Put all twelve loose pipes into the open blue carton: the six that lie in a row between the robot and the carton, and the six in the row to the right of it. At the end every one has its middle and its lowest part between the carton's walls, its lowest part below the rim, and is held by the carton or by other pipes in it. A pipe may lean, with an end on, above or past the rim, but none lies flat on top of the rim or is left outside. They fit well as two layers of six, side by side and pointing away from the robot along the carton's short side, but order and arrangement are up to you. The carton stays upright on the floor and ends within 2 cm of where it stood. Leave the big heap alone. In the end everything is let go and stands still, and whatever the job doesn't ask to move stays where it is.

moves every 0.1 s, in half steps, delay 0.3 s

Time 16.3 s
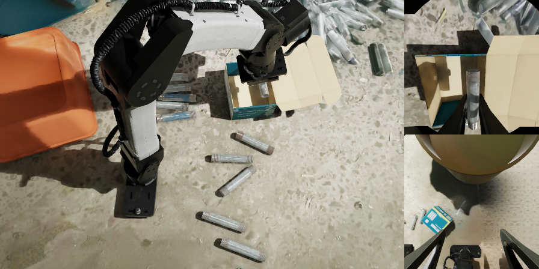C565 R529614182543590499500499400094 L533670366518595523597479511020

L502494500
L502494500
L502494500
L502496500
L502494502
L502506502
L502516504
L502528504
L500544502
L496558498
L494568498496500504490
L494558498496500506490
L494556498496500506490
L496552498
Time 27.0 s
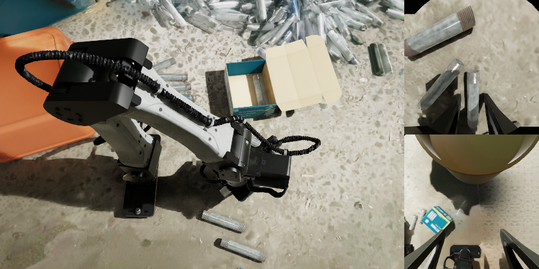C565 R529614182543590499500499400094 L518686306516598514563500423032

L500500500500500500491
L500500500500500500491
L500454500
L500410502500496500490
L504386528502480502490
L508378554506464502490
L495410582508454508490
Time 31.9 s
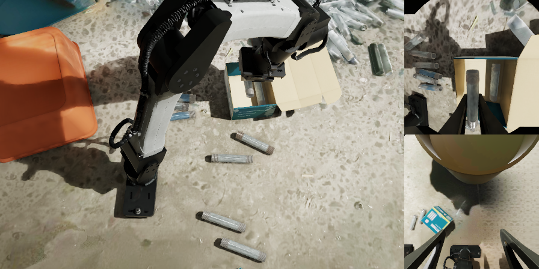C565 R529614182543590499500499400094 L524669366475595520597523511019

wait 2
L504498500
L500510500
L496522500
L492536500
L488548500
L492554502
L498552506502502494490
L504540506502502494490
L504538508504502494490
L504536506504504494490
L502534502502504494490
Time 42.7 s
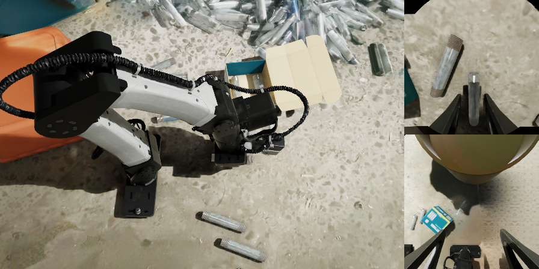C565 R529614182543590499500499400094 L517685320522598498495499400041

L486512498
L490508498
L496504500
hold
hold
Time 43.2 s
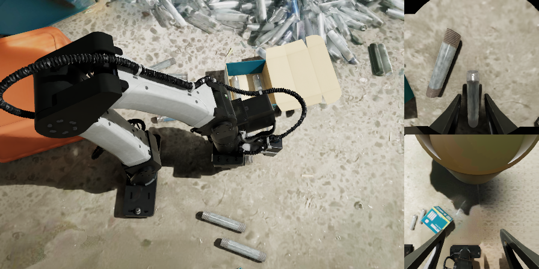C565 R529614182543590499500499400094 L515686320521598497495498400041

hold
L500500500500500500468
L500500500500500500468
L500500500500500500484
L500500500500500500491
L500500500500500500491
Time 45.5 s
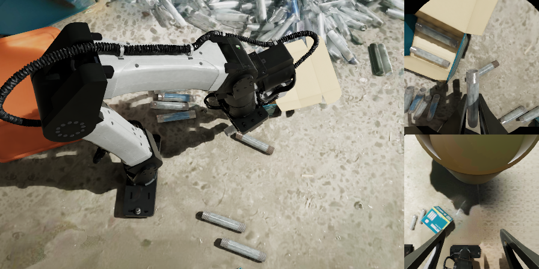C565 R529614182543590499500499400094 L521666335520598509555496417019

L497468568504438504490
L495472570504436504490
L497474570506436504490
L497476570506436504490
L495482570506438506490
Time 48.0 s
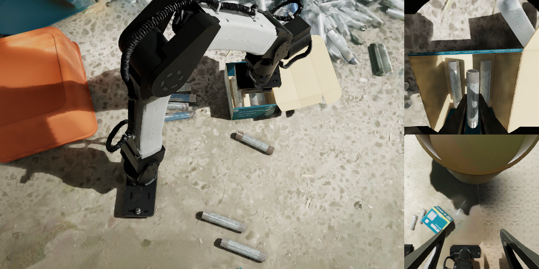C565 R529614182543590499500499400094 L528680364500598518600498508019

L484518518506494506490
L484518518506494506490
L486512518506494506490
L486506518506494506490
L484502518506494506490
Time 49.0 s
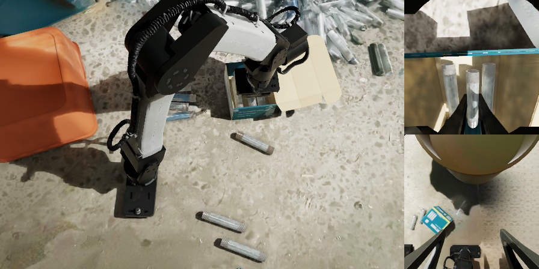C565 R529614182543590499500499400094 L529685364500598519600498509019

L494502504
L496502500
hold
hold
hold
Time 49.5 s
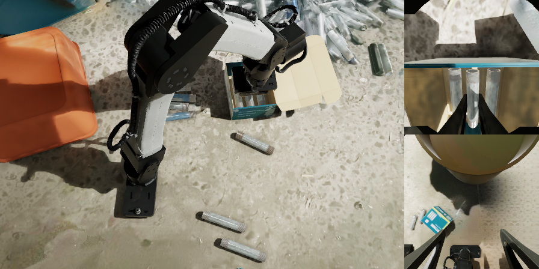C565 R529614182543590499500499400094 L527685366498598521599500511019

hold
L502500500500500500534
L502500500500500500534
L500500500500500500523
hold
hold
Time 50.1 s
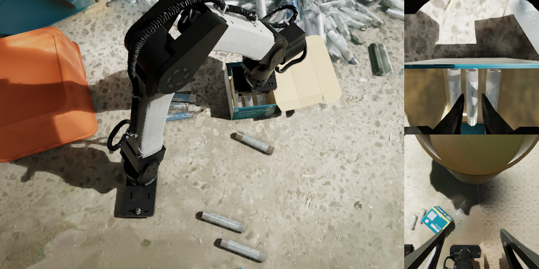C565 R529614182543590499500499400094 L527685367498598522599500511041

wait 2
L498482496
L498464496
L496436494
L494410492
L494392482500518498500
L492388472502534496500
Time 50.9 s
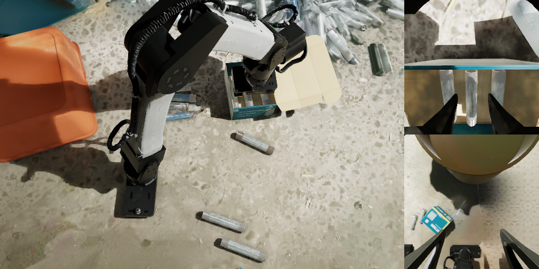C565 R529614182543590499500499400094 L527685367497598522599500511052

L488404448500548498500
L489422430498558500500
L489446412496564502500
L483466400494566504500
L481476396492566502500
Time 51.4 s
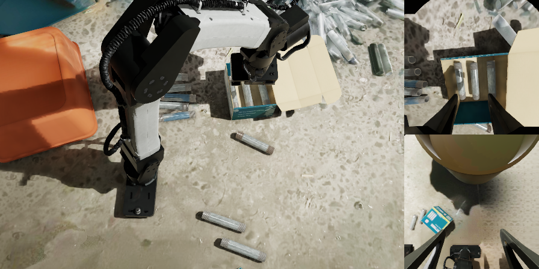C565 R529614182543590499500499400094 L525670365501597524600499501052

L483478400492566500500
L487480400494566498500
L489484402494564498500
L487488400494564498500
L485490402494564498500
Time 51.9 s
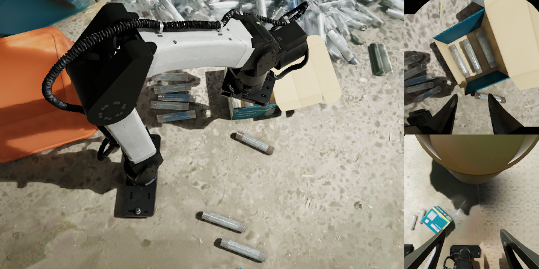C565 R529614182543590499500499400094 L522665349507597522594501465052

L485492402494564498500
L485494404494564498500
L485498404492564500500
L483500404492562500500
L481500404492562500500
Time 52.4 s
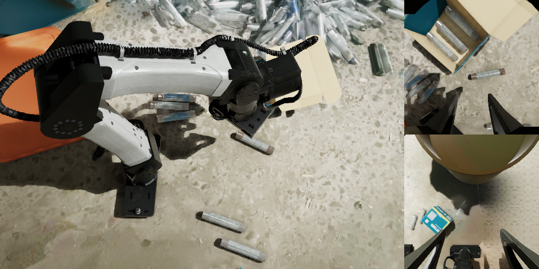C565 R529614182543590499500499400094 L519665333514597519575502434052

L479502404492562498500
L479504404492562498500
L479506406492560500500
L481506406492560500500
L483508408492560498500
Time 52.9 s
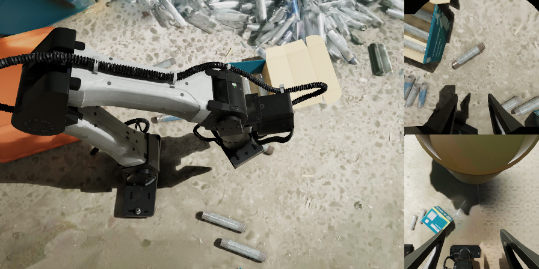C565 R529614182543590499500499400094 L516666317518598512546503411052

L483510408492560496500
L483510410492560496500
L491510410490558494500
L497510414488554492500
L501508430488542492500
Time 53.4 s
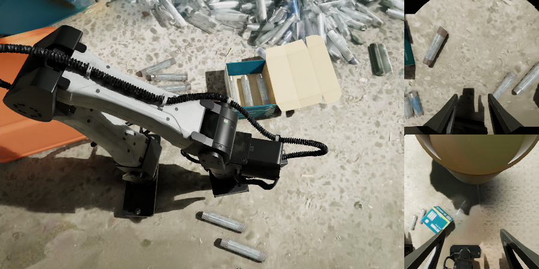C565 R529614182543590499500499400094 L511670302517598506511504401052

L500510438488538494500
L502512444490534496500
L500514446490534498500
L500510450490530498500
L500508454488526496500
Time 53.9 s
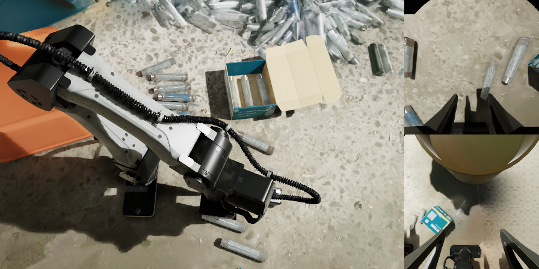C565 R529614182543590499500499400094 L509673291519598501485504401052

L500504460488522496500
L500506468488518498500
L502510472490514498500
L502514474490512498500
L502514474490512498500
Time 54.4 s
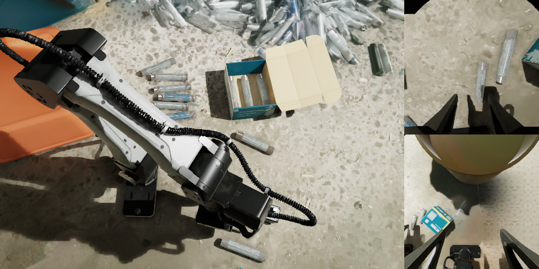C565 R529614182543590499500499400094 L509676287519598499473504404052

L502506474490510498500
L504500474488510496500
L502496474488510496500
L500496474490510498500
L500494476490510498500
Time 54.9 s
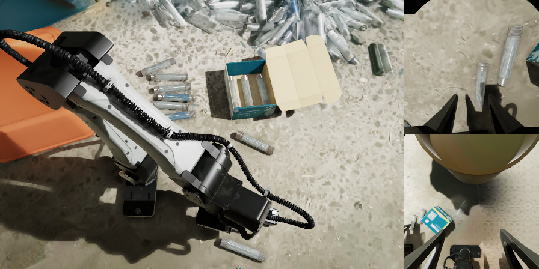C565 R529614182543590499500499400094 L509679287518598499472504404052

L500494476490510498500
L502494478490508498500
L502494484492506498500
L502496490494504498500
L502496496
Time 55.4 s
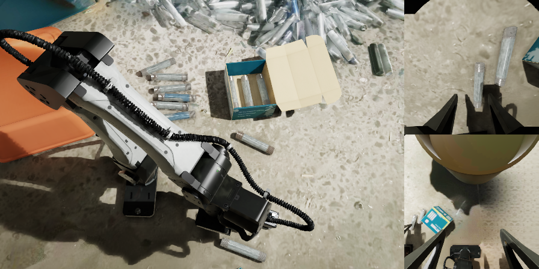C565 R529614182543590499500499400094 L509679285518598496470502404052

L502496498
hold
hold
hold
hold
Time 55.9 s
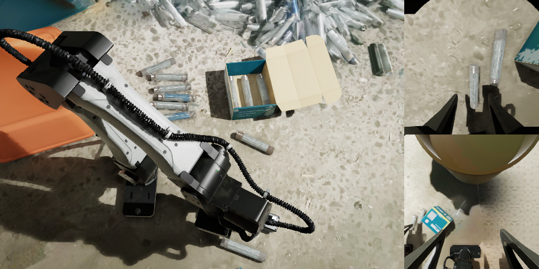C565 R529614182543590499500499400094 L509678283518598493468499405052

L500514500502500500487
L500524500502500500487
L502530498502500500493
L502530498
L504528496
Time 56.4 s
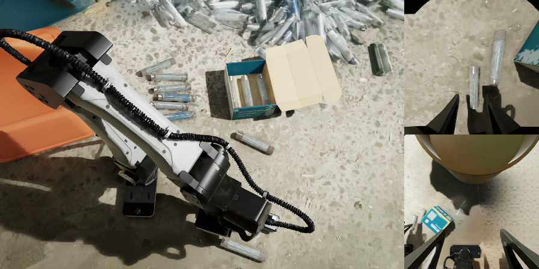C565 R529614182543590499500499400094 L509679283519598492468499405044

L504528498
L504526498
L504526498
L502522500
L502518500
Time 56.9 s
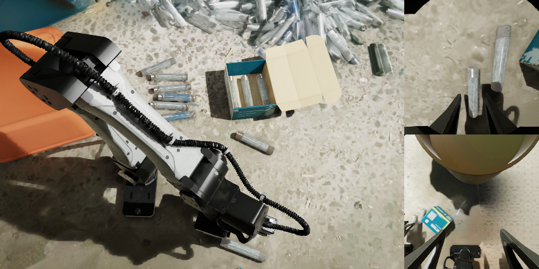C565 R529614182543590499500499400094 L509683283519598492467499406040

L500514502
L500512502
L498510504
L498512504
L496512504
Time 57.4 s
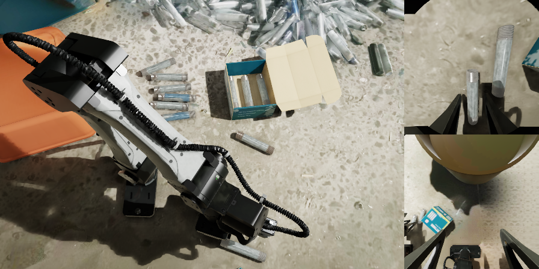C565 R529614182543590499500499400094 L510685282520598491467498406040

L498508504
L498504504
hold
hold
L500502502502498500469
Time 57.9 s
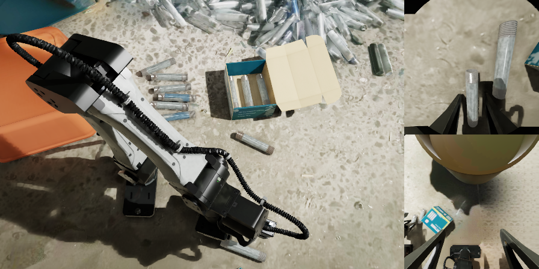C565 R529614182543590499500499400094 L509686282519598492467499406040

L500502502502500500469
L500502502502500500484
L500502502500500500491
L500500502500500500491
L500500502500500500491
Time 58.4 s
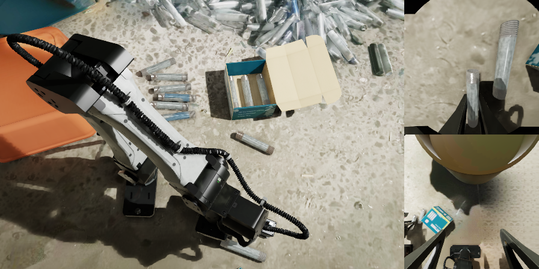C565 R529614182543590499500499400094 L509686282519598492467499405019

L502458506500498500490
L502416508500494500490
L510406530500480498490
L518412550500464496490
L513438576502450500490
L503456586504446506490
L507454584502446504490
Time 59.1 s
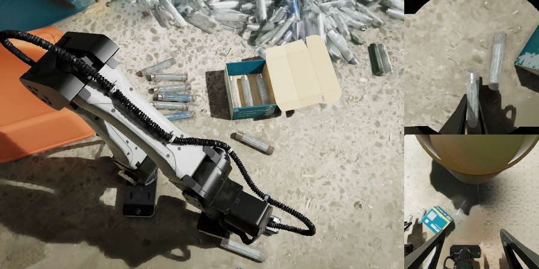C565 R529614182543590499500499400094 L511678283521597492471498404019

L515448578500448498490
L519446576500448496490
L519446578500448496490
L517448578500448496490
L517452580502448496490
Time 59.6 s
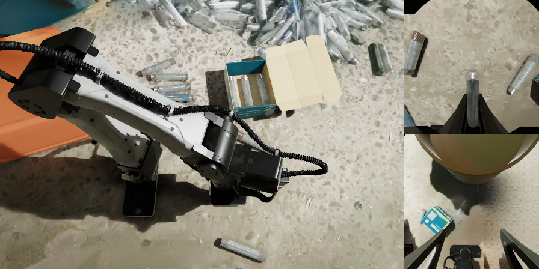C565 R529614182543590499500499400094 L514673298519598500506499400019

L515456578502448498490
L515460580502446500490
L515462580502446500490
L515462582502446500490
L515462580502446500490
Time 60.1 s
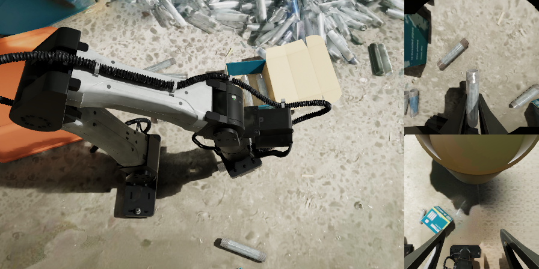C565 R529614182543590499500499400094 L518668313520598507540499408019

L515464582502446500490
L515466582502446500490
L513466584502446500490
L511468584502444500490
L511470584502444500490
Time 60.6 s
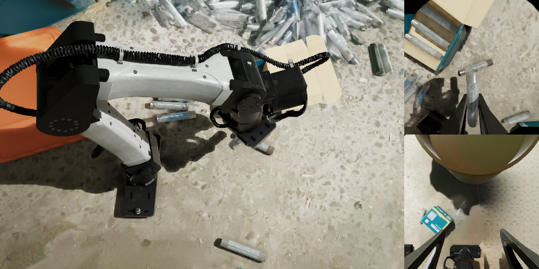C565 R529614182543590499500499400094 L522664328516598514569499428019

L511472584502444500490
L509474582500444502490
L509478584502444502490
L507482584502442502490
L505490582502442502490
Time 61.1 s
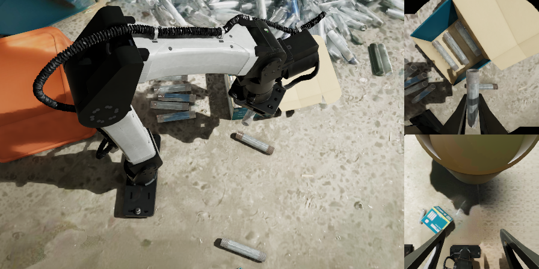C565 R529614182543590499500499400094 L527663344511598518590499456019

L503496582502442502490
L501508576502442502490
L501518572502442504490
L496520550502458502490
L496518532502472502490
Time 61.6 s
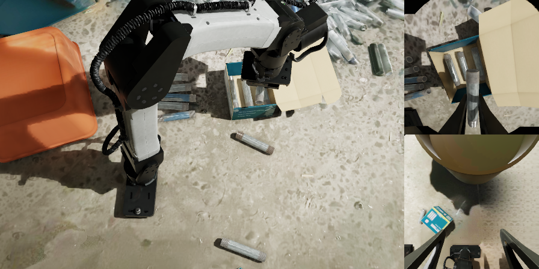C565 R529614182543590499500499400094 L531664360504598521599498489019

L494508518504484500490
L496510516504490500490
L494522514504494500490
L492534512
L492528512
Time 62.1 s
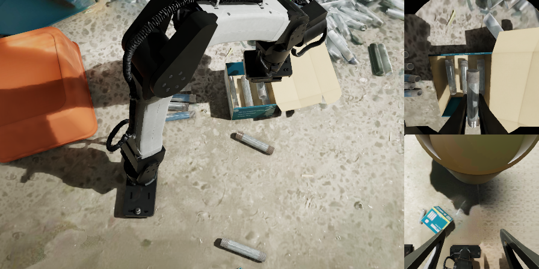C565 R529614182543590499500499400094 L532670365498598520600500509019

L496524514
L498520516
L496516514
L494518512
L494516512
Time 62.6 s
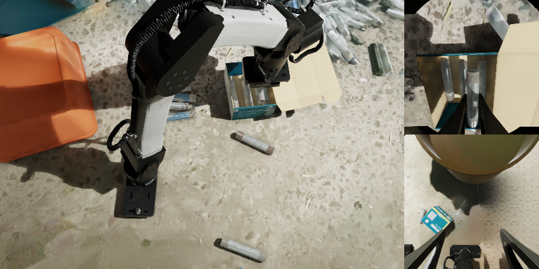C565 R529614182543590499500499400094 L532675365498598520600500509019

L492516512
L492512512
L492512512
L492514512
L492510510
